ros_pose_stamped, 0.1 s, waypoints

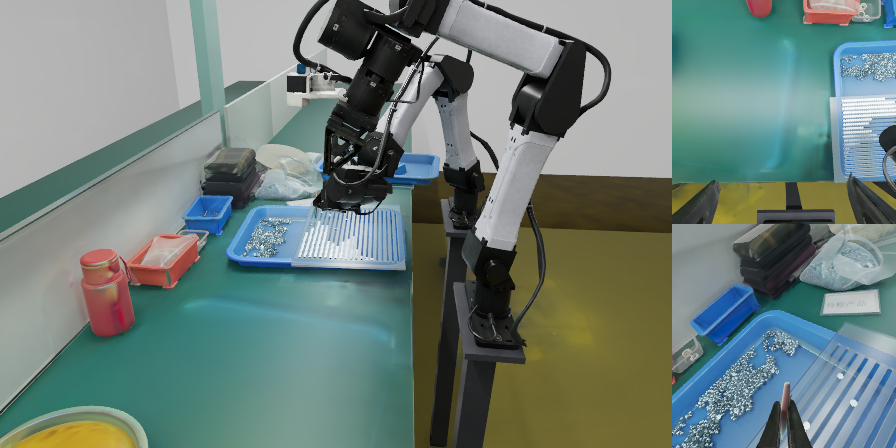R 360 -63 88, 75 -52 -41, -66 -68 -34, 4. L 275 274 302, 46 -1 -89, 0 -100 2, 92. Camera 173 1017 527, 12 -90 -41, -99 -13 0
right_pose: {position: {x: 0.3597, y: -0.0626, z: 0.0880}, orientation: {x: 0.740, y: -0.398, z: 0.538, w: 0.063}}
right_gripper: {position: 0.0037}
left_pose: {position: {x: 0.2752, y: 0.2744, z: 0.3023}, orientation: {x: 0.971, y: 0.004, z: 0.239, w: 0.007}}
left_gripper: {position: 0.0917}

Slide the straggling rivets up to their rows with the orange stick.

right_pose: {position: {x: 0.3617, y: -0.0623, z: 0.0860}, orientation: {x: 0.737, y: -0.400, z: 0.541, w: 0.065}}
right_gripper: {position: 0.0000}
left_pose: {position: {x: 0.2751, y: 0.2744, z: 0.3025}, orientation: {x: 0.971, y: 0.004, z: 0.239, w: 0.007}}
left_gripper: {position: 0.0918}
